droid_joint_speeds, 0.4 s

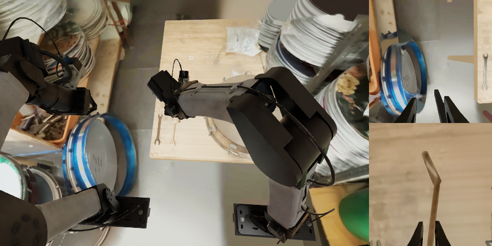R joints 46 116 72 -23 23 44, 356 46 29, 53 -1 -85, -5 -100 -2, 17. L joints 24 75 59 -55 11 22, 269 315 151, 36 -5 -93, 1 -100 6, 38. Camera 5 -1 603, 44 6 -90, 6 -100 -3

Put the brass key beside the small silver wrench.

[0.24, -0.26, -0.40, 0.04, 0.08, 0.22, 1.00, 0.00, 0.00, 0.00, 0.00, 0.00, 0.00, 0.58]
